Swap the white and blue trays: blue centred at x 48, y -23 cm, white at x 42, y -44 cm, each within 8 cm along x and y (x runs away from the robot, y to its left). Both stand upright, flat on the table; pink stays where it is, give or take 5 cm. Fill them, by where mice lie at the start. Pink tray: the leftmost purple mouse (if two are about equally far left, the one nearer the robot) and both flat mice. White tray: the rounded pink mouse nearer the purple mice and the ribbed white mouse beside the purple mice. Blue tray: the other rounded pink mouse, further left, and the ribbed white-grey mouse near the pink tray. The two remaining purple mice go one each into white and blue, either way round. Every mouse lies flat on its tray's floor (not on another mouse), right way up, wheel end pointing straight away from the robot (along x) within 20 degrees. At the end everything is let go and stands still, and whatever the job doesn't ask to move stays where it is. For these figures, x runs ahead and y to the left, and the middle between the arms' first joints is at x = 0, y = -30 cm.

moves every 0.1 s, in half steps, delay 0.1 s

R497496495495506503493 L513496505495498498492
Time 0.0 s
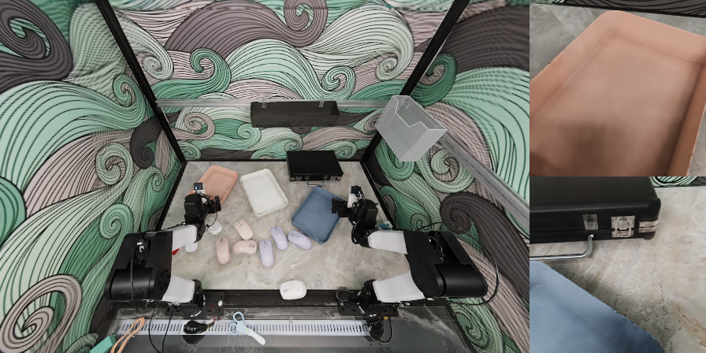C549 R592675365504545589600502494099 L427674368494550587600497508099

R494492487489510505493 L524492508491496495492
R490480478482520509482 L544484517482492491483
R486466476479526512485 L551476522477486489486
R489466472476532514479 L554476520473482486480
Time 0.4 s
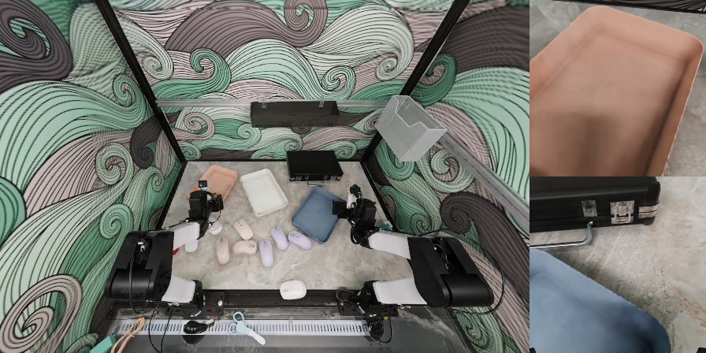C549 R591675362507551586599504490082 L434672371497553584600496507082

R493480463469536515486 L552486510466478485486
R495492453464538517479 L546502504462476485480
R496494451462538518486 L547512500457476485486
R498488450465540519479 L546514498457478485480
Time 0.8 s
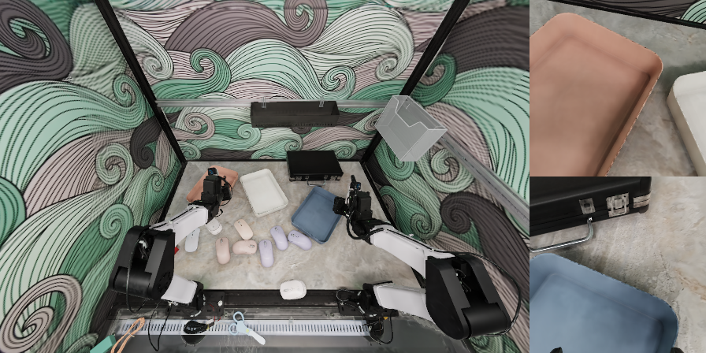C549 R587669359513561578597510476055 L446665377498561579599489512055

R497486448468538520486 L547510497457478485486
R496484446469538519491 L547506497460478486491
R495482444470536521500 L549504496460480486500
R495480449474534519500 L544504494463482487500
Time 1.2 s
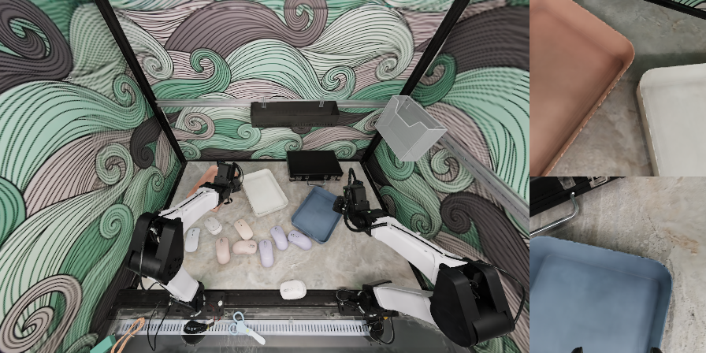C549 R585667353517574565590515460037 L457663380499573568596482520037

R495482453477530518500 L536506491463484489500
R498486459480526514500 L530510488468486489500
R500492469486518509500 L516514483474490493500
R499492474490514507500 L514516482478492495500
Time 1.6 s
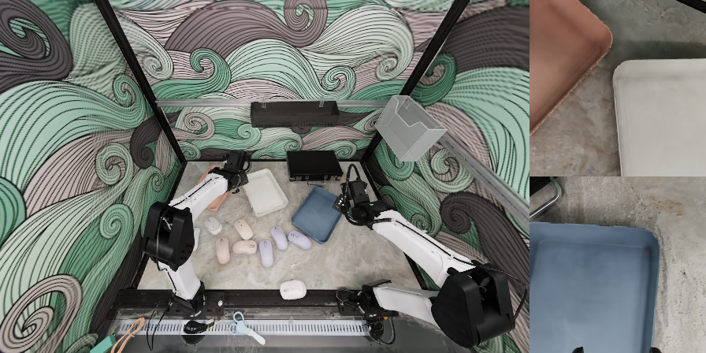C549 R583665348517582555582519447036 L465661383501580559594478528037

R497492479492512506500 L513512485480492496500
R492486484495510507500 L516506492482494495500
R492482488495508509500 L517504494484494494500
R492484488495508507500 L514504493485494496500
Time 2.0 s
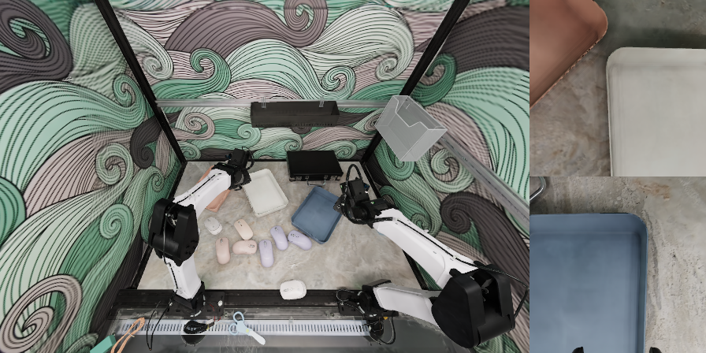C549 R583664345518584551579519441036 L467661383502584554592477531037

R492486488495506507500 L514506491485494496500
R492486488495506507500 L514506491485496496500
R491490491496504506500 L509508491486496498500
R492490493 L504508489488496499500
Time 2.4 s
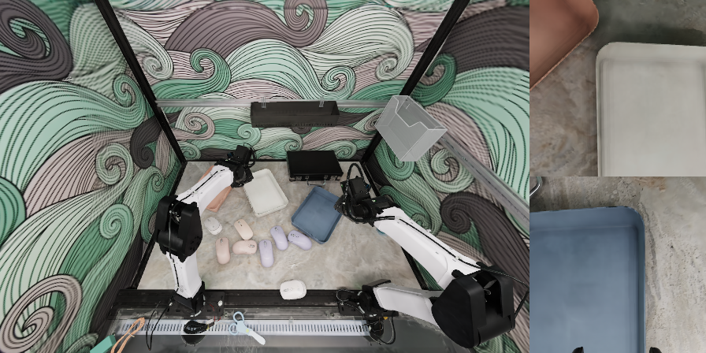C549 R583663343517586548576520438036 L470660383504586551591476533037

R494492496 L499510489491498500500
R495490498 L499510489492498502500
R495490498 L497510490492498502500
R496490500 L497510490492498502500
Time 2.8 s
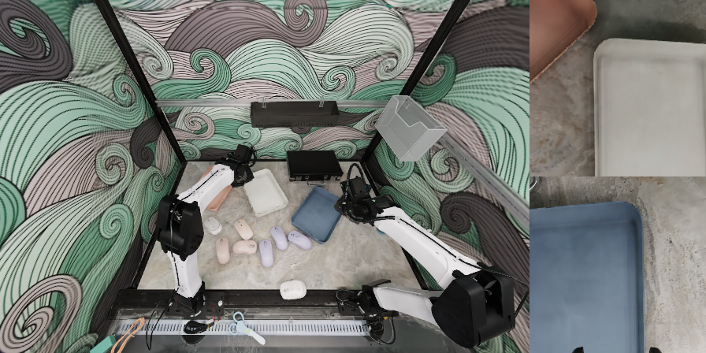C549 R583663343516587547575520437036 L471660383504587550591476534037

R496490500 L497508493495498503500
R497492499 L498504496
R497496499
hold
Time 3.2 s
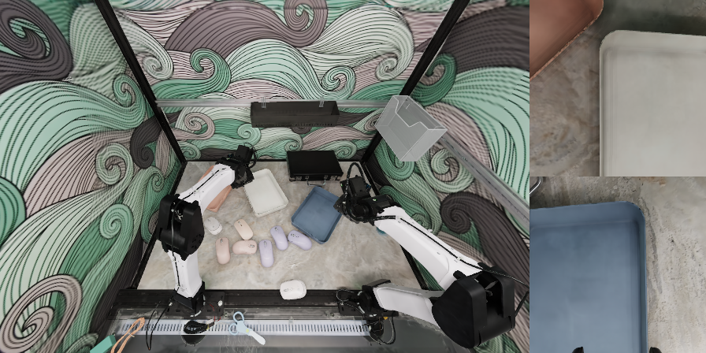C549 R582662343516587547575521437036 L470661382503588547591478535037

hold
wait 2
R504524500498500501500 L498526510495502498500
R507550501496498502500 L500554518487502495500
R511576499494498505500 L502578521480504492500
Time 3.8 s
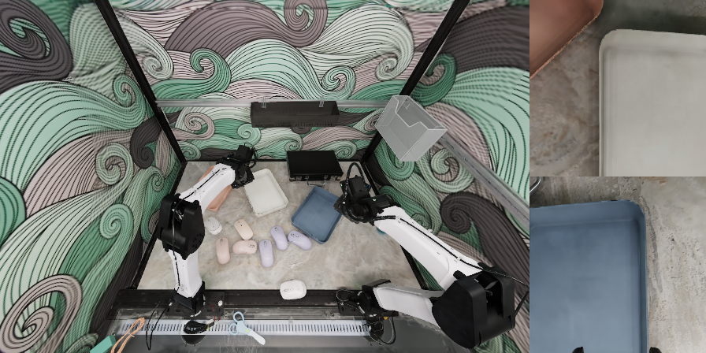C549 R582663343515587547575521437036 L471663382503589546591478536037

R512594497491496504500 L501586520480506490500
R510596502492496506500 L498582514480506487500
R503594507494494505500 L503574514482508486500
R502566508495494504500 L507546514489508487500
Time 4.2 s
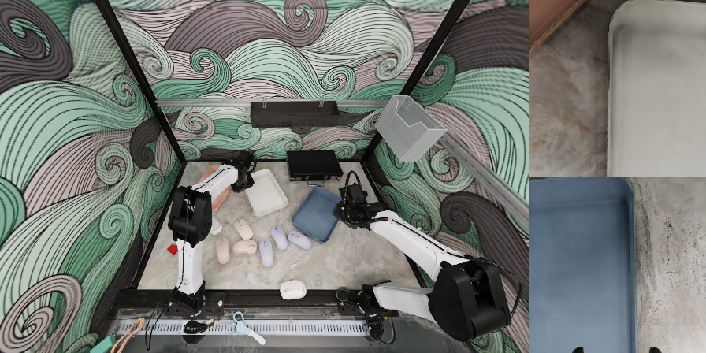C549 R583675341513589543575520436036 L470678384506594534590481538037

R502560508499496503500 L508542512495508489500
R502556508501496502500 L506538508497506490500
R505564502 L503542507497506493500
R506552499 L499542503496504495500
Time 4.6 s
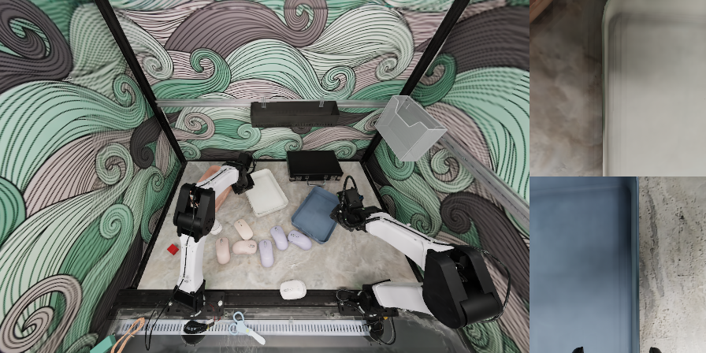C549 R582683342511590543575521437036 L472684386510595530590478537037

R505542502 L496544497496504495500
R505538502 L496538495
R507542497 L496536495
R507544492 L494536496
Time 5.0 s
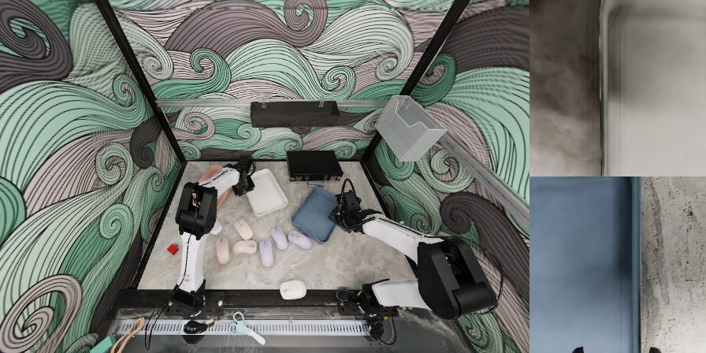C549 R582688343510590543575522438036 L472689386512595529590478537037

R507540492 L496536495
R506538495 L496534495
R507538492 L495534494
R507536492 L495532494
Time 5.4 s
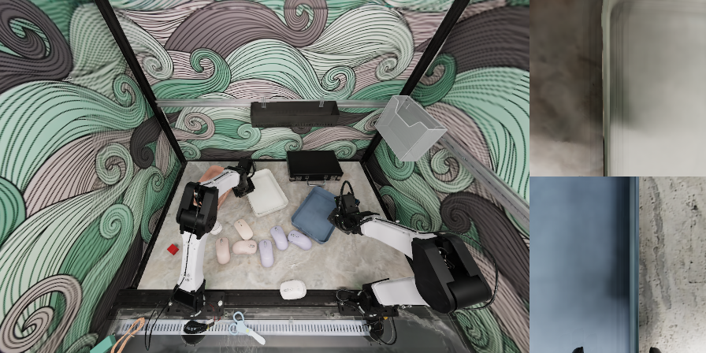C549 R582691343510589544575522438036 L472692386512595530590477537037

R508530489 L495526494
R509526491 L495520494
R508524489496498500492 L495518494497502499492
R507524488493498499492 L494518492496502500492
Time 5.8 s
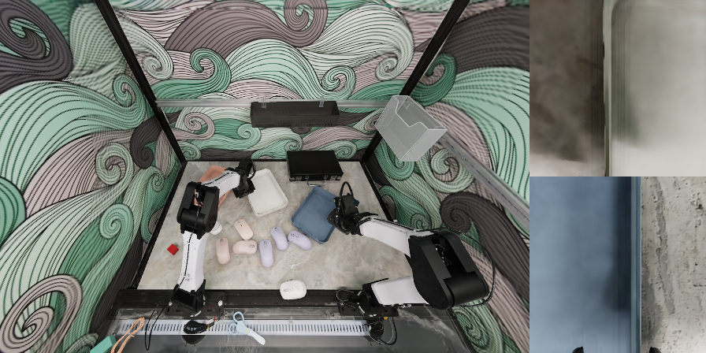C549 R582692344510589544575522438035 L472694386512595530590477537035

R509524487493500499485 L494518492496502500485
R509524487493500499485 L494516492496502500485
R507522488495500498486 L495510494497502499485
R503512492497498499489 L497504499500500500489
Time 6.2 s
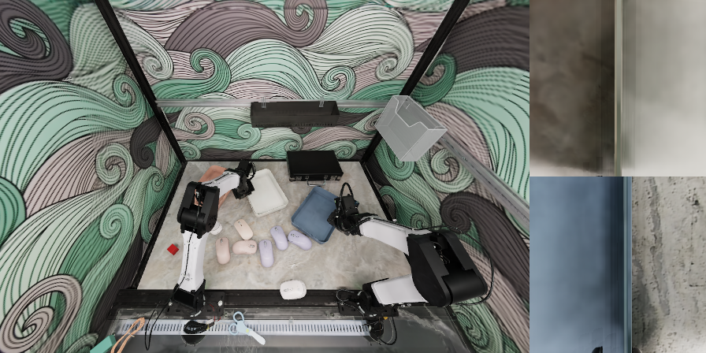C549 R583694343510590542575521438015 L471696386512595528590478537014

R500504500500498500491 L500500500500500500491
R499498503500500500495 L500498500500500500495
hold
hold
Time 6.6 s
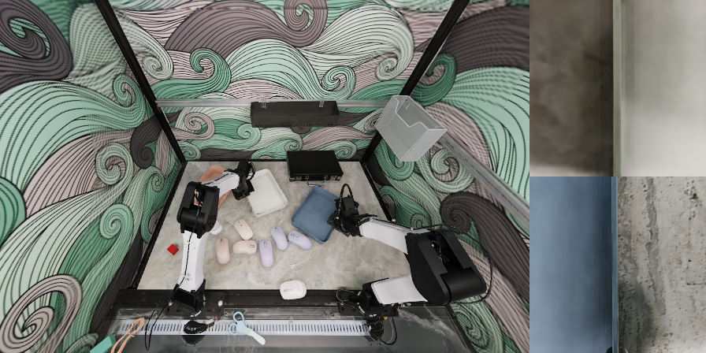C549 R583695342509590542576521438002 L471696386513595528590477536003

hold
R506476499 L500478500
R511452499 L500460500
R519410498 L500424500
R524374499 L502392504
R523348507505500502499 L503366505
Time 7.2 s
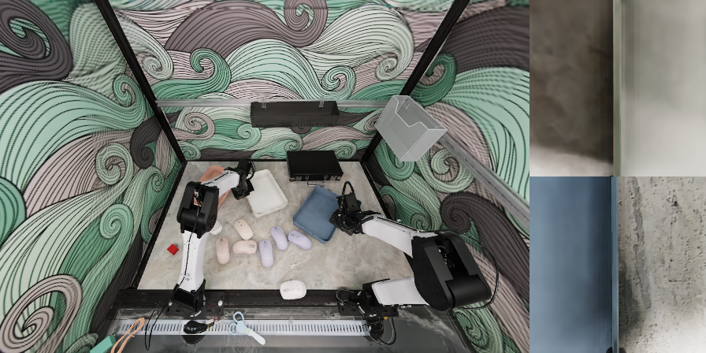C549 R585689341511591539576518437002 L471694385512596525591479537003

R521346503 L502348508508500498498
R522356491 L502340504510500497498
R521364483 L499336498508500498498
R513406480 L498376492505500497498
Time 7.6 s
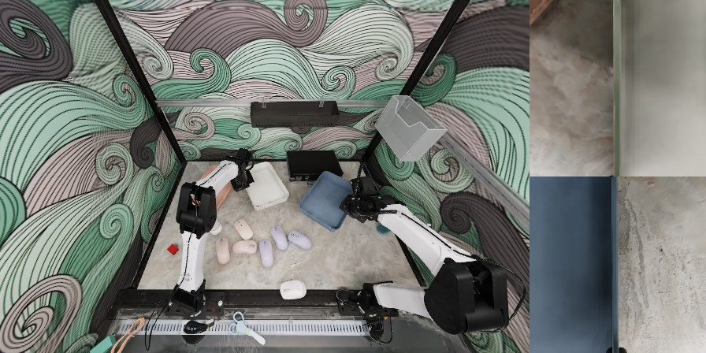C549 R590666345511590542575520437002 L471678387512596526591479537003

R504446480 L497414488
R498480481 L496454482
R497486488 L498462487
R496480500506498504499 L502458499507498497498
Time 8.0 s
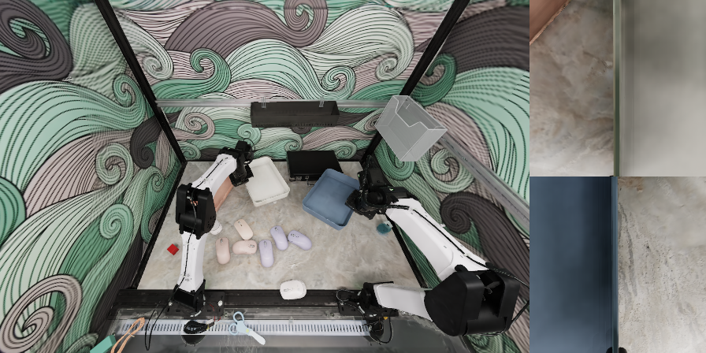C549 R591659342511592538576517437002 L471670386511596524591480537003

R497478504511500504499 L502456504509498496498
R498478505511500504499 L503456505512498497498
R499480507510500502499 L503458507512500497498
R499488507 L503470507509498496498
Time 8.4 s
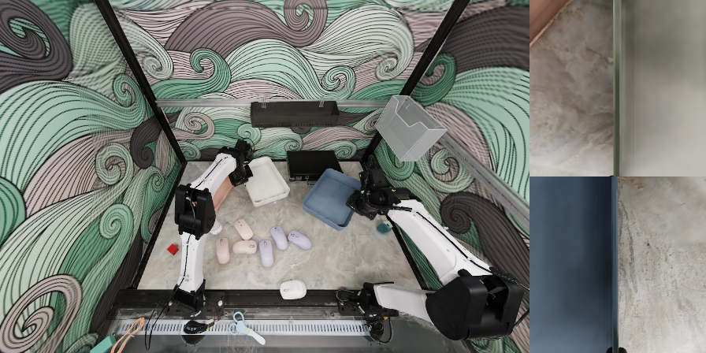C549 R591658341510591540576519438002 L471668385511596525591480536003

R497494508 L503486507
R499496507 L502504504
R499496507 L501508502
R499496507 L501508502
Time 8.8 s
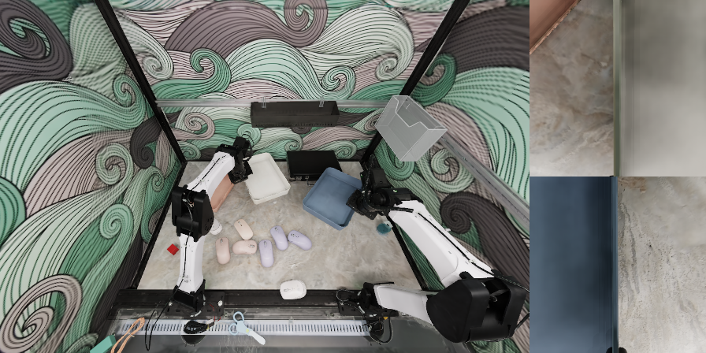C549 R591657342510591541576520438002 L471664386512595528591477536003

R500498504 L501508502
R499498503 L501508502
L501510502
L500510500
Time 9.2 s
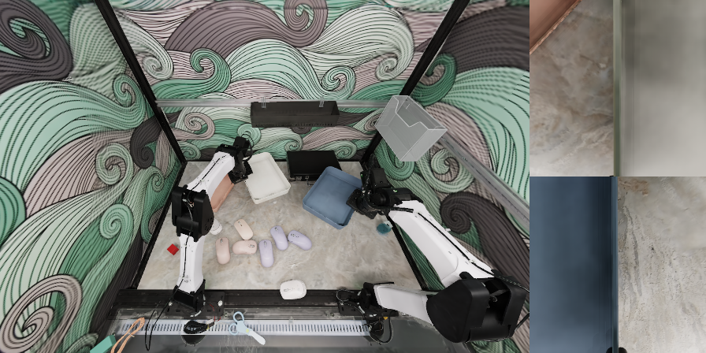C549 R591657342510590542576521438002 L471664386513595529590477536003

L499510498
L499510498
L498510496
L498510496
L499508498
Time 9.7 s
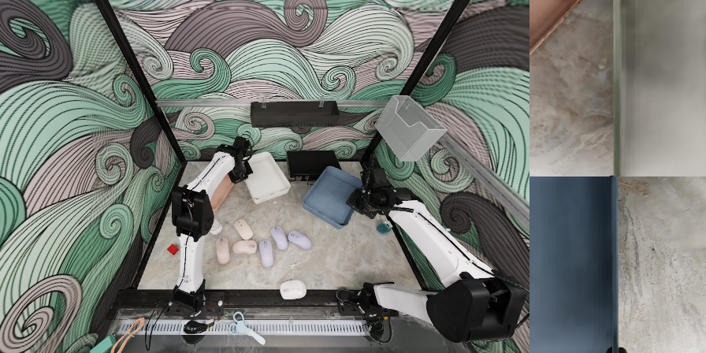C549 R591656342510590542576521438002 L471664386513595529590477536003

L499506498
L500504500
L500504500
R504498509498494501499 L508506485
R511494519498486501499 L516506472498498501498
R519490535498472501499 L533504448498496501498
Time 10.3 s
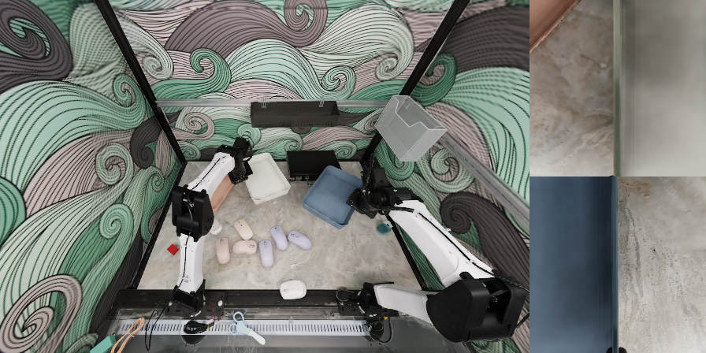C549 R591656343509590543576521439002 L471666385512595527590478537003

R522490545497462499499 L547482437504494500498
R520490550497452499499 L561462433513492498498
R516488552497446499499 L562454439514488497498
R514490551496444500499 L558462445514486497498
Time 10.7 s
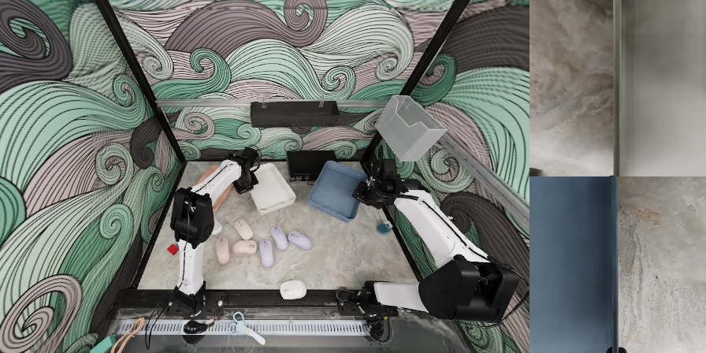C549 R597652351504590544584521450002 L478670373511597523590481539003

R512490548496444500499 L555472449513482498498
R510494544495442503499 L558480450509482500498
R508496540493442503499 L561480452509480500498
R508496539493442503499 L567478459508480498498
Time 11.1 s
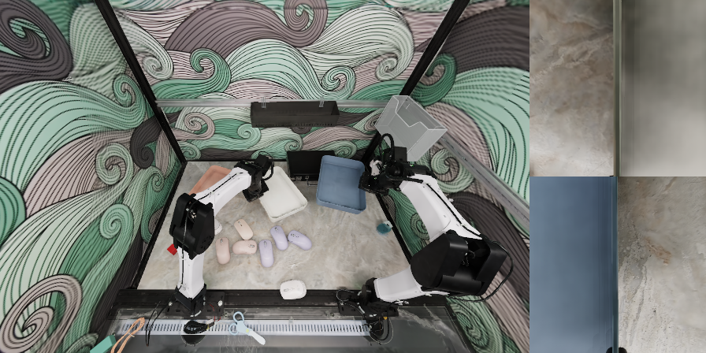C549 R602648362495589545594520471002 L489669364509596525588480543003

R507496537491442504499 L568480461508478498498
R496504515492456506499 L568482467507476501498
R488512497490470507499 L572484474507476501498
R479520479488482508499 L575492481505476502498
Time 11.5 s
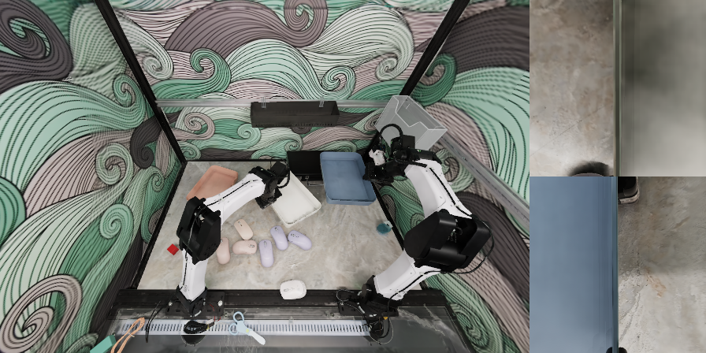C549 R606645371487589543598518492002 L502668357509595528585477548003

R480518481491488509499 L571502481503476505498
R483514488493492508499 L569504482501476506498
R484514490493494508499 L568502480502476508498
R487514491493496508499 L565504477502476508498
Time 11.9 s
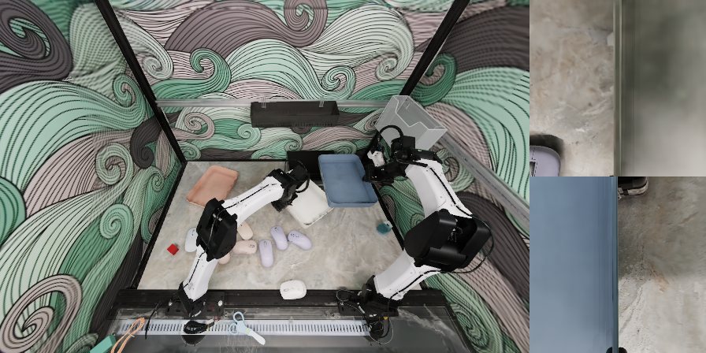C549 R605646370485590541598519496002 L518668354509595530580475555003

R492512493494498505499 L563508474500476509498
R496510495 L552524470500478509498
R497506499 L543538470501478511498
L521560474499480512498
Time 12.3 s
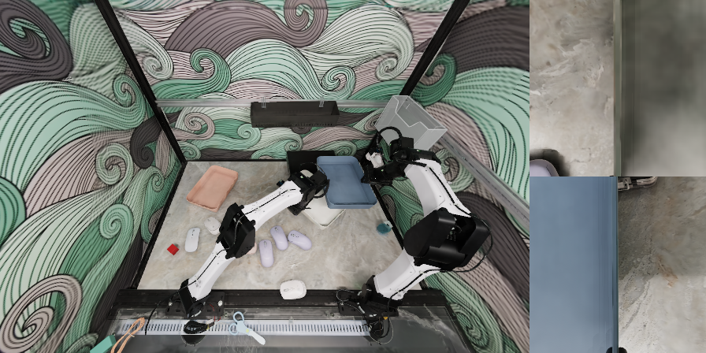C549 R604647369482590539598521497002 L531670351508595531575474561003

L510572484501482511498
L498574492503488510498
L493570503506492508498
L495562507507496505498
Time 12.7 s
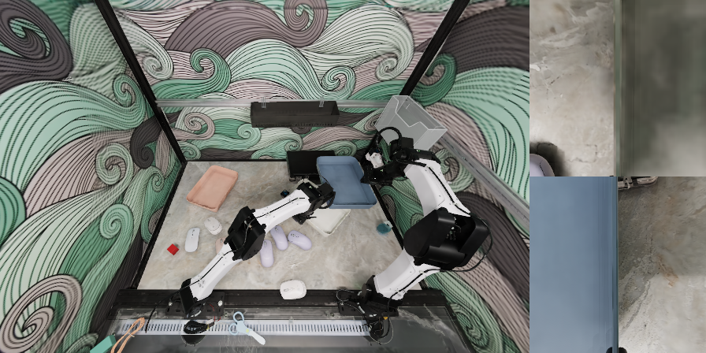C549 R604648369482591538598520497002 L535681346503596529571478567003

R497496499 L493544503505498506498
R492490497503502507499 L486538498503498510498
R488488499504502509498 L479536494502498513498
R488488497503502510499 L476542492499498516498
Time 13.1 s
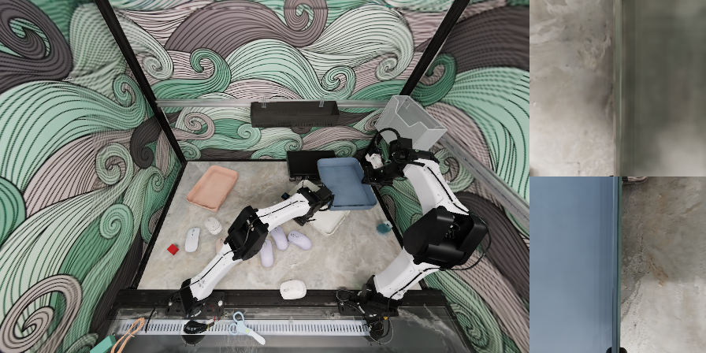C549 R606649369485592537598517498003 L538687348507595532569472567003

R486486498503502510499 L472542489497500517498
R485486496503502510498 L467544487496500520498
R485486496503502510498 L466550485496500520498
R485486496502500508498 L463552483495500522498
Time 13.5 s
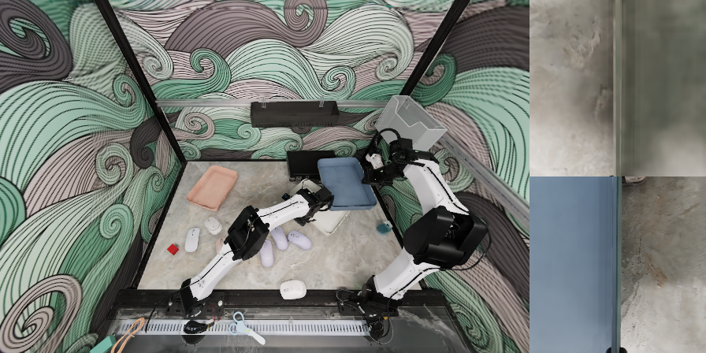C549 R606650369485591538598517497003 L539688349510594534568469567003

R484488494502500508498 L459554480493500523498
R484488494502500508498 L458550478493500526498
R484488494502500508498 L456548477493500526498
R485488496502500508498 L455548475491500527524
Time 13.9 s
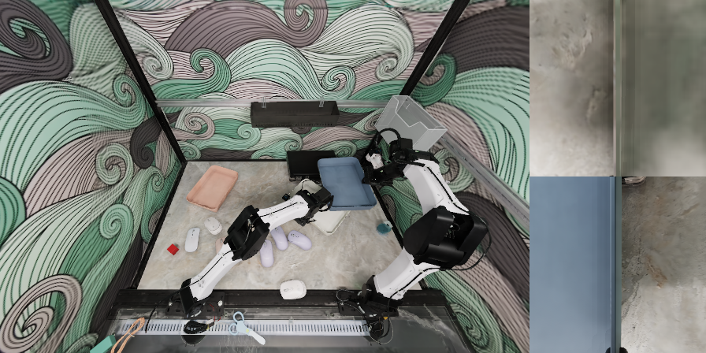C549 R606649369485591538598517497003 L540689350511593535567467566003

R485488496502498508498 L455548475491500527524
R485490496501498506498 L452550474492500529516
R486494498501496506498 L451552473490500529500
R486494498501496506498 L452552470489500528500
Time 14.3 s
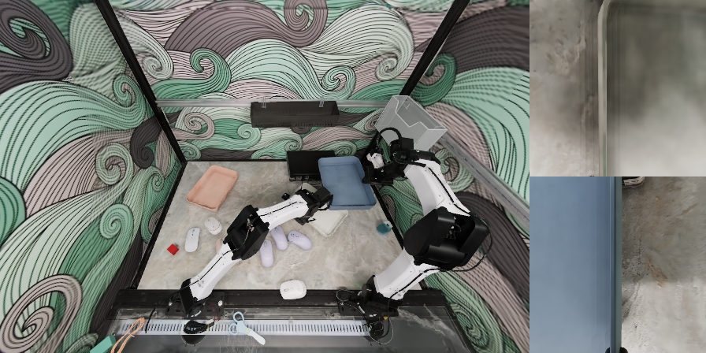C549 R606649369485591538598518495003 L540689351511592536566466566025

R487494502503496505497 L459546471488500526500
R488492503503496505497 L462542472488500521500
R489492505504496505496 L471532476489502519500
R491492509506496504514 L478524482491502513500
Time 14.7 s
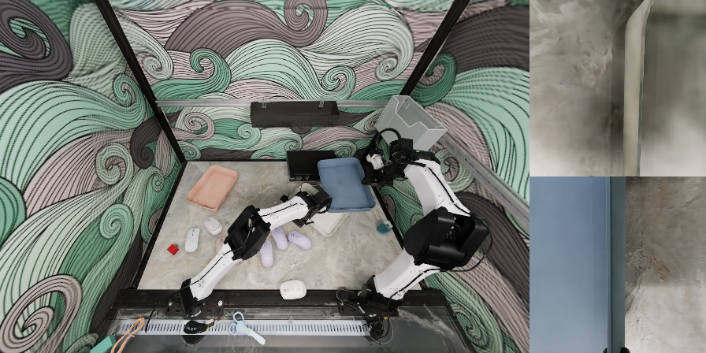C549 R605649367485592536598519495006 L537693350505593535568471567025

R494492510507496505495 L486516485494502510500
R503496512506498499493 L497502493
R500500500500500500495 L500500500500500500500
R500500500500500500500 L500500500500500500500
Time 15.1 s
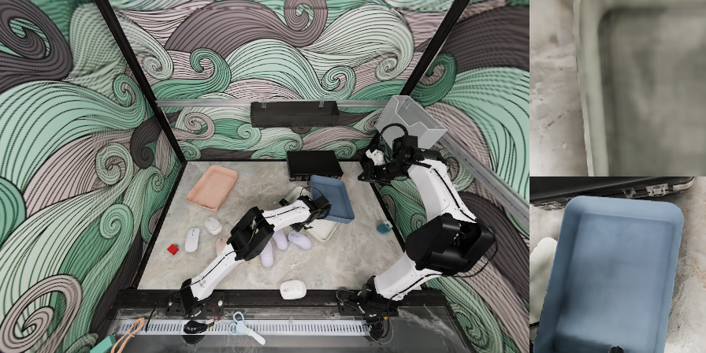C549 R597641368469585542594535499000 L532697346495594533572481567025

R508506498
R522512500497502486500 L506500504
R534520501496504478500 L509500505497498493500
R539528503494504474500 L510500506497498490500
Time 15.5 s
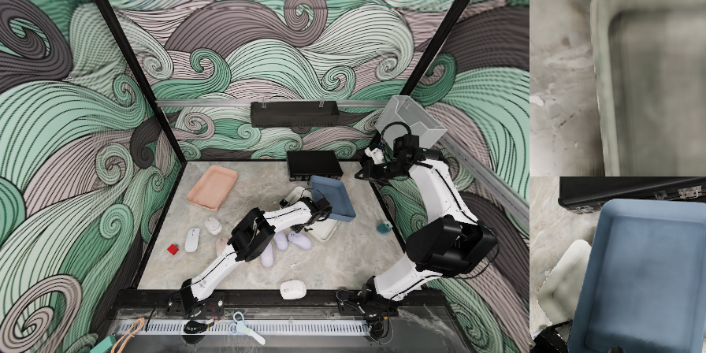C549 R592638367459580544589545502000 L531697346491593535573483566025

R543534501492506470500 L512500507497498488500
R546536502494506470500 L512500507497498488500
R546534502494506470500 L512500507497498488500
R543534501493506472500 L512500507497498488500
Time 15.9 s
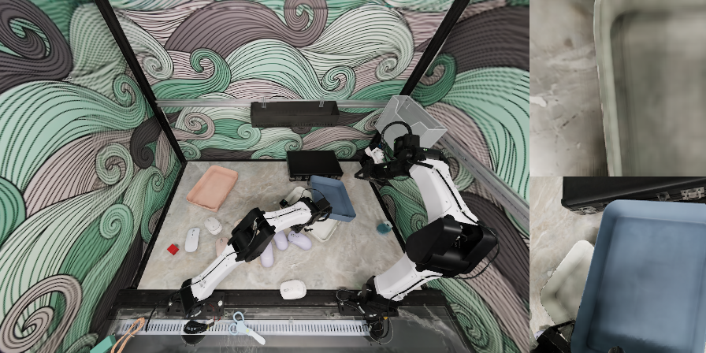C549 R592638367459580544589545502000 L531697345491593535573483566025

R539532503492506475500 L512500507497498488500
R534528501494506478500 L512500507497498488500
R528526502494506483500 L512500507497498488500
R523524502494506487500 L512500507497498488500
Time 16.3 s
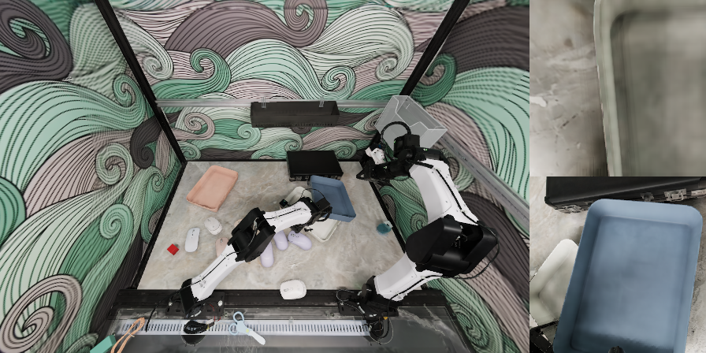C549 R595639368465583544592538502000 L531697345491593535573483566025

R516518501494506492500 L512500507497498488500
R510512502496504495500 L512500507497498488500
R504506500 L512500507497498488500
L512500507497498488500
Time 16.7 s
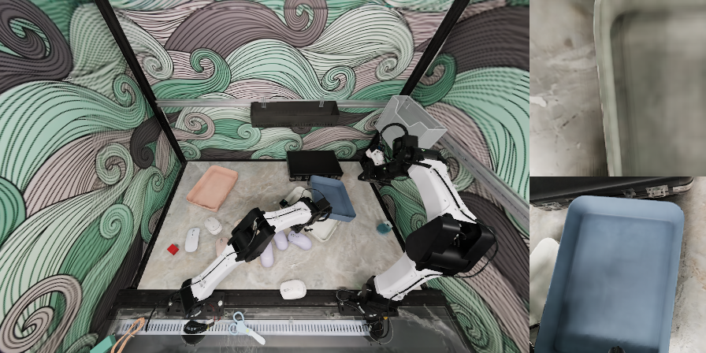C549 R597641368470586542594533499000 L531697345491593535573483566025

L512500507497498488500
L512498507497498488500
L512500507497498488500
L512500507497498488500
L512500507497498488500
L512500507497498488500
L512500507497498488500
L512498507497498488500
R501510497499500503514 L503486510497498488500
R505520496499502503508 L494472514497498488500
R513540494496504502512 L484446517497498488500
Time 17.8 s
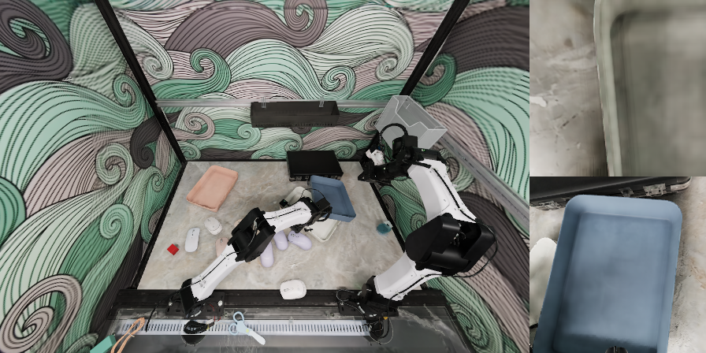C549 R597642367470586542594533498007 L531697345491593534573483566025

R518548496496504502505 L477420520498498487500
R525548497498506501514 L484392521500498487500
R527548500500508500510 L496364524505500482500
R526552503500508500515 L510342515511508477507
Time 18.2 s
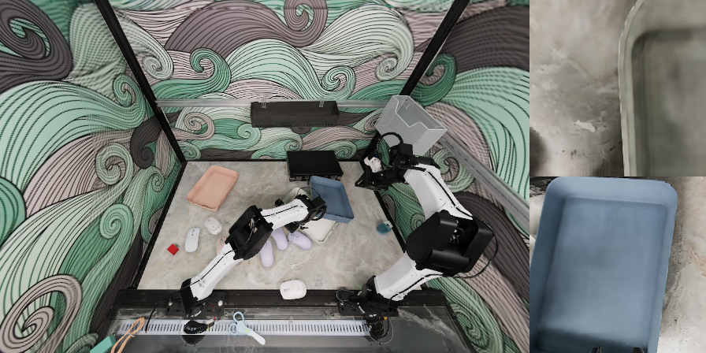C549 R599652365470588537594535494021 L523697344483595526573494568025

R519532506502504499510 L526350521516508470507
R520534508501504497505 L526342512518514469500
R520542508501506497509 L517360494518520469511
R520560504497508499509 L506378471516528470511
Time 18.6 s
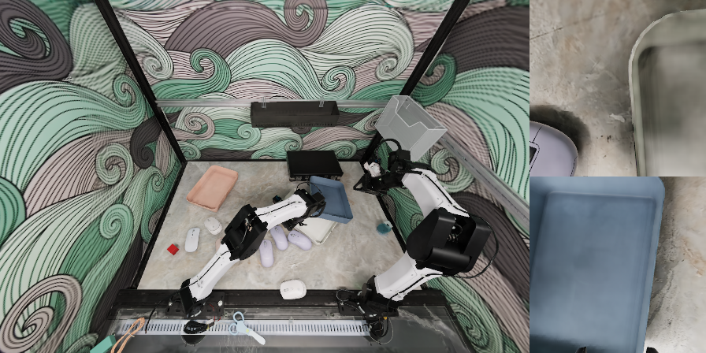C549 R601658365470588537593535492035 L519688341481595524575498566034

R521568506495508498505 L502396459516532470516
R522566509496508497500 L519408462517536463511
R519564515498510496500 L529420468520536459516
R517562516498510496500 L530430470520536459511
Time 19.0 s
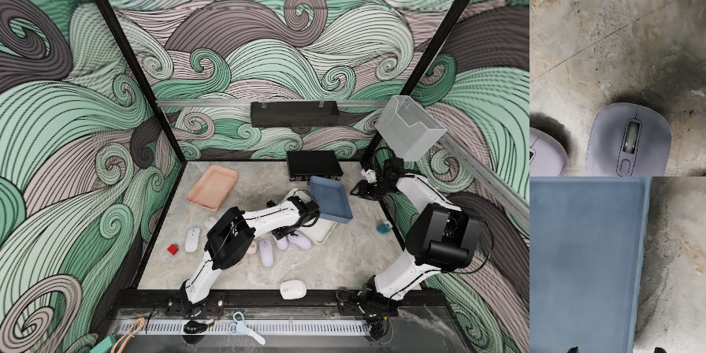C549 R602669365470589534593536488042 L509684329479596520584507554055

R512562521498510496500 L533432471520534459516
R508562525498508496500 L535434472519534457510
R502560528500506496500 L536436469519534457506
R494558529 L535438467519534457500
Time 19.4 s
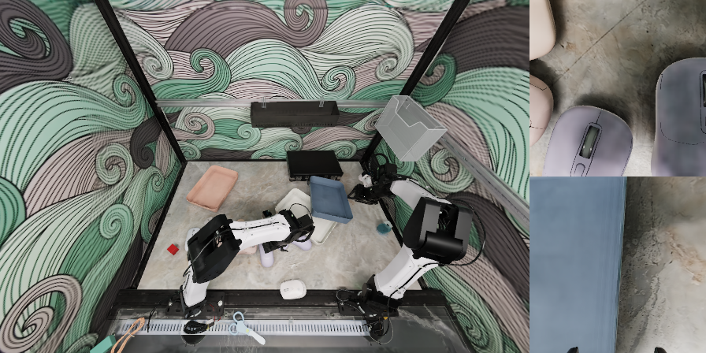C549 R603679367471590533592536483042 L501685317480596521591510539073

R488554530 L539440470519534457500
R489546528 L543442479517530458500
R494538525 L549442487517524456500
R499524516 L560442504517516456500
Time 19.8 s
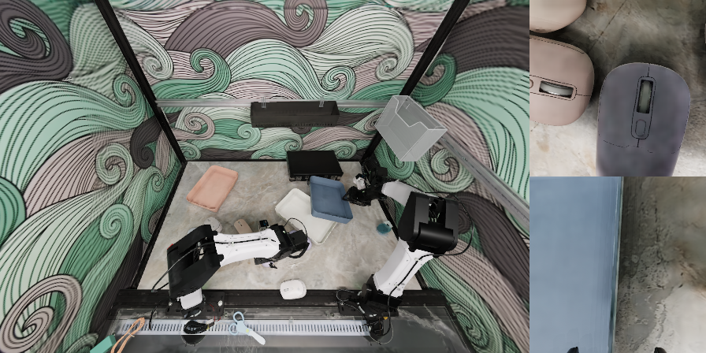C549 R601688370471590532592536482042 L495685307483596522596512524073

R501512511 L561444506517512456500
R501506506 L562444508517512456500
R502504504 L558444505515512457500
R501506502 L560442509515510457500
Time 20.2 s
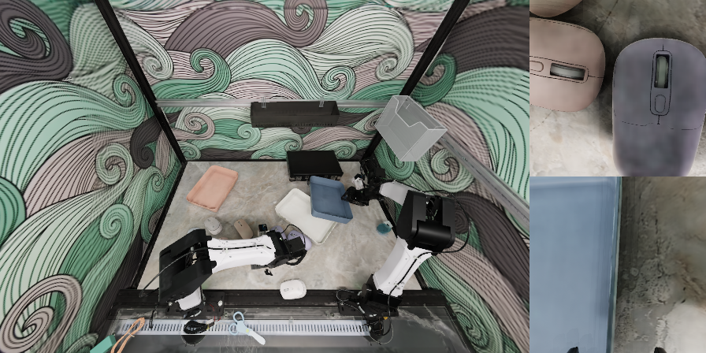C549 R601689372472590534592536482042 L493686303484596523598512517073

R500506500 L563444511515510457500
R500506500 L563446510515508457500
R501506497 L563446510515508457500
R501504497 L563446510514508455500
